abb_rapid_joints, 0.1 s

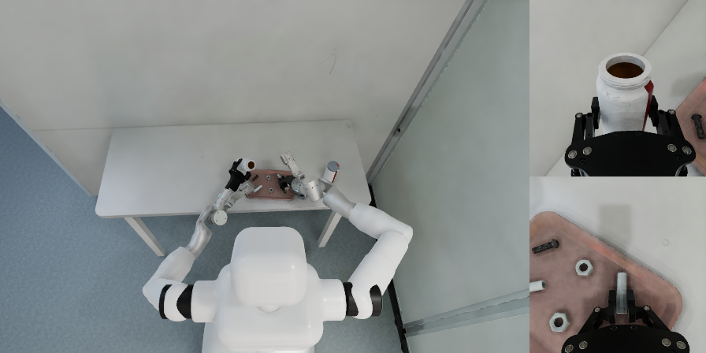R joints 65 38 -88 -85 84 29 -18, 576 -84 19, 60 37 -71, 53 -85 0, 11. L joints -17 27 38 -86 13 -1 8, 589 84 108, 90 -44 4, -29 -67 -69, 52. Camera -147 31 1257, 51 -3 -86, -1 -100 2
T_ROB_R: MoveAbsJ [65.5,38.2,-88.0,-84.9,83.6,28.9,-17.8], vmax, fine, tool0;
T_ROB_R: g_MoveTo 11.3;
T_ROB_L: MoveAbsJ [-17.4,27.4,38.5,-86.2,12.7,-1.0,8.1], vmax, fine, tool0;
T_ROB_L: g_MoveTo 52.2;

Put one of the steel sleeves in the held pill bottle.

T_ROB_R: MoveAbsJ [66.2,38.8,-87.4,-86.4,84.6,30.1,-18.7], vmax, fine, tool0;
T_ROB_R: g_MoveTo 0.0;
T_ROB_L: g_MoveTo 11.8;
